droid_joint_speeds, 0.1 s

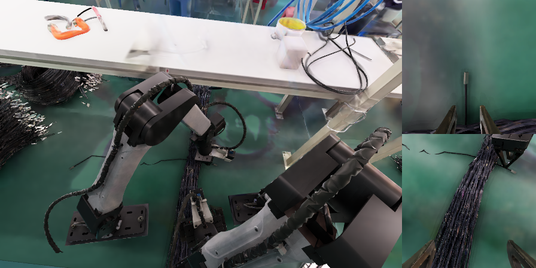R joints 118 100 38 -42 37 114, 3 -22 139, 63 11 -77, 17 -99 -1, 86. L joints -51 133 70 -21 13 59, 219 -96 37, -11 -23 -97, -94 35 2, 30. Camera -76 11 714, 53 -11 -84, -11 -99 6

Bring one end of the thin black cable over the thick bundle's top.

[0.00, 0.00, 0.00, 0.00, 0.00, 0.00, 0.08, 0.00, 0.09, 0.04, 0.04, 0.00, 0.01, 0.67]
